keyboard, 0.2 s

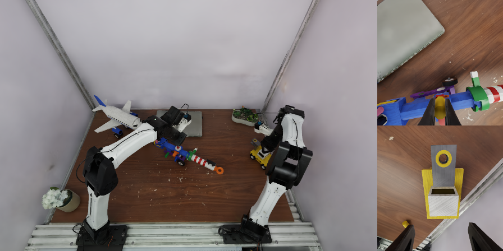R 406 763 479, -3 100 2, 81 2 59, 68. L -35 731 513, 32 87 39, 77 0 -64, 14. Camera 896, 0 78 63, 100 -1 0

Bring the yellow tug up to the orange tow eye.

R> w1 L> x1
